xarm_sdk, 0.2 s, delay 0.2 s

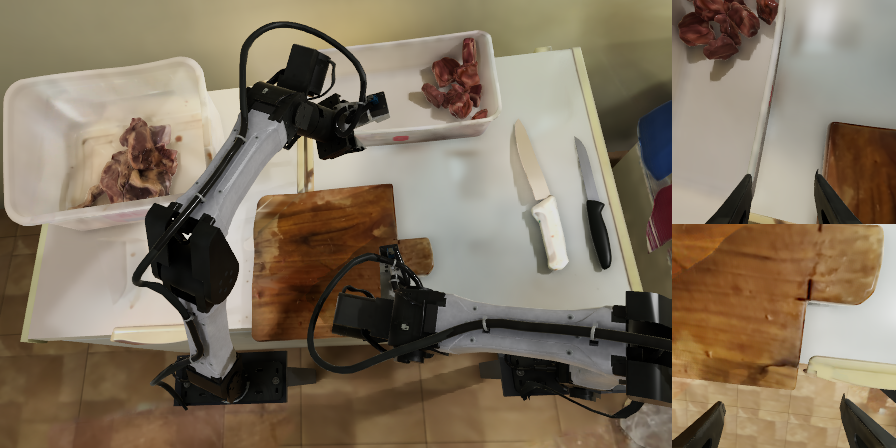R 105 -11 109, 24 8 -97, 11 -99 -6, 79. L 431 35 154, 18 -51 -84, -98 -14 -13, 42. Camera 3 -15 901, 32 12 -94, -3 -99 -14
right.set_servo_cartesian([105.0, -11.5, 109.0, -176.7, -14.4, 5.5])
right.set_gripper_position(732)
left.set_servo_cartesian([430.5, 34.6, 153.7, -171.3, -32.0, -86.5])
left.set_gripper_position(385)

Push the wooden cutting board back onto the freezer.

right.set_servo_cartesian([72.9, 30.4, 90.1, -179.7, -13.2, 1.8])
right.set_gripper_position(744)
left.set_servo_cartesian([415.9, 73.6, 172.5, -174.5, -31.2, -72.6])
left.set_gripper_position(393)
